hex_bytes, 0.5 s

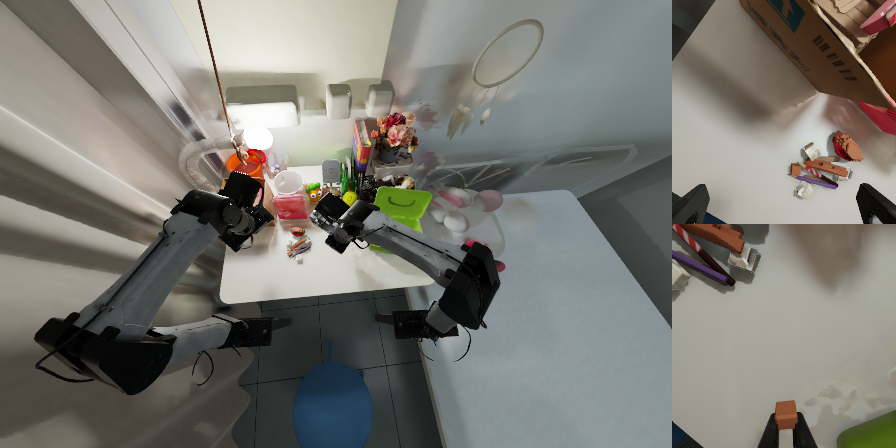R 15 627 223, -16 98 12, 57 -1 82, 11. L -248 559 232, -12 97 23, 70 -9 71, 95. Camera 730, 2 91 42, 100 -2 0

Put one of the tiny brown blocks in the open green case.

5CF9BB6D68857206ADFFF7478958E287B79C684000
